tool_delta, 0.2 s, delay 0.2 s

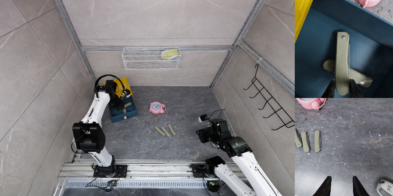R 323 707 324, -16 77 62, 97 0 26, 33. L -187 680 495, 21 95 25, 72 3 -69, 22. Camera 875, -1 76 65, 100 1 0

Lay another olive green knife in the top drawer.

R500500500500500500499 L504499497501502500489
